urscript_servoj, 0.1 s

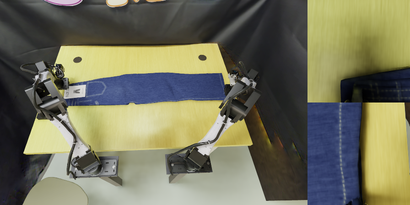R joints -41 129 94 -33 -17 -35, 420 -525 27, 48 -1 -88, -3 -100 0, 10. L joints 31 134 103 -35 15 25, 489 474 30, 48 0 -88, 4 -100 2, 10. Camera -156 -31 877, 51 -3 -86, -4 -100 2
servoj([-0.7178, 2.2513, 1.6405, -0.5692, -0.2977, -0.6178]) # right
rq_move(227) # right
servoj([0.5357, 2.3317, 1.7966, -0.6035, 0.2556, 0.4388]) # left
rq_move(227) # left

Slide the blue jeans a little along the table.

servoj([-0.7169, 2.2436, 1.6291, -0.5549, -0.2948, -0.6146]) # right
rq_move(128) # right
servoj([0.5317, 2.3276, 1.7956, -0.5967, 0.2508, 0.4307]) # left
rq_move(128) # left
